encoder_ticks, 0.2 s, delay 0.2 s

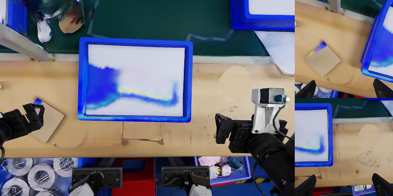R joints -14 76 99 -84 -5 -11, 273 -241 314, 48 -2 -88, -3 -100 1, 95. L joints 31 85 93 -77 8 12, 285 332 253, 36 6 -93, 28 -96 4, 95. Camera 302 4 723, 6 -4 -100, 0 -100 4
1893,2917,3170,1091,1991,1923,95,2396,3017,3105,1167,2135,2187,95

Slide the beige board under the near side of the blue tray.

1893,2917,3170,1091,1991,1923,95,2472,3122,3106,1201,2122,2144,95
